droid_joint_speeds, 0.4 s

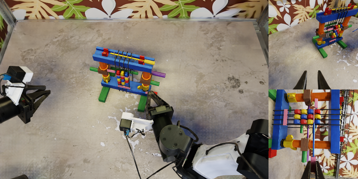R joints 59 98 21 71 44 -84, 284 -49 144, 96 25 -9, 9 0 100, 8. L joints 19 55 32 -21 51 37, 278 263 181, 68 -59 -43, -66 -76 1, 19. Camera -6 -5 720, 48 1 -88, 1 -100 -1

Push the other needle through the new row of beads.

[-0.11, 0.06, 0.10, -0.04, -0.02, 0.00, 1.00, 0.01, 0.01, 0.01, -0.02, 0.02, 0.02, 0.79]
